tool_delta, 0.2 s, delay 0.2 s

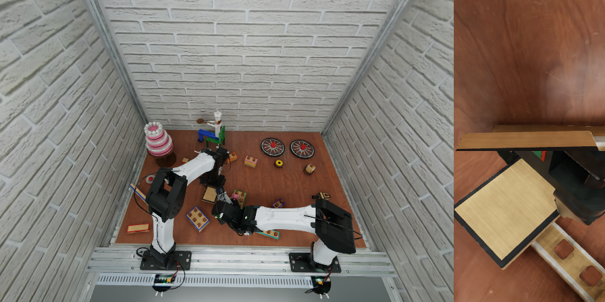R -10 804 322, -35 71 62, 87 0 50, 39. L -57 835 424, -3 100 -3, 95 2 -30, 63. Camera 889, 1 79 62, 100 -1 0

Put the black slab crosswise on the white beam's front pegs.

R500500500500500500499 L503504487499505500459
